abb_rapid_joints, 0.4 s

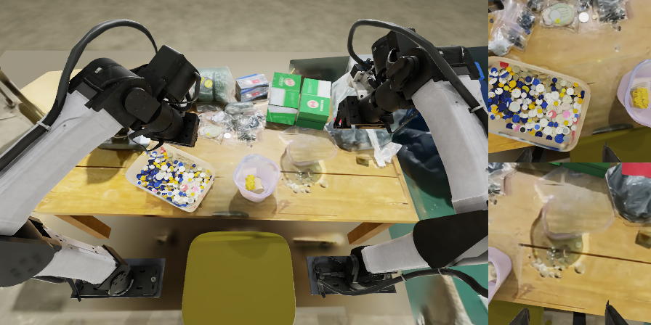R joints 4 86 98 -81 -4 2, 312 -273 261, 36 10 -93, 8 -99 -7, 53. L joints -39 87 99 -79 -10 -25, 274 126 266, 42 -10 -90, -21 -98 1, 49. Camera -83 -3 714, 53 -2 -85, -2 -100 2
T_ROB_R: MoveAbsJ [4.1,86.0,97.9,-81.2,-3.6,1.6], vmax, fine, tool0;
T_ROB_R: g_MoveTo 53.2;
T_ROB_L: MoveAbsJ [-39.2,87.2,98.9,-78.6,-10.2,-24.7], vmax, fine, tool0;
T_ROB_L: g_MoveTo 48.6;

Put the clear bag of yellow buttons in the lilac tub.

T_ROB_R: g_MoveTo 52.5;
T_ROB_L: MoveAbsJ [-38.5,85.4,97.2,-78.3,-11.0,-23.6], vmax, fine, tool0;
T_ROB_L: g_MoveTo 48.3;
